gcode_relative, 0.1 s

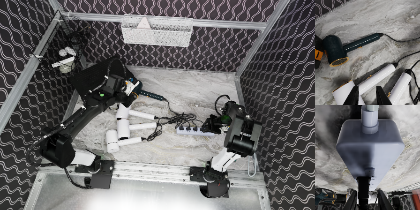R 249 -287 57, -2 54 -84, -100 0 2, 29. L 339 125 212, 53 -44 -72, -63 -78 0, 27. Camera -163 -30 988, 51 2 -86, 7 -100 1

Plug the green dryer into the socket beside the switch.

T1 G91 G1 X-0.1 Y-5.8 Z7.3 A0.0 B0.0 C0.0 S29.5
T2 G91 G1 X0.0 Y0.0 Z0.0 A0.0 B0.0 C0.0 S25.9
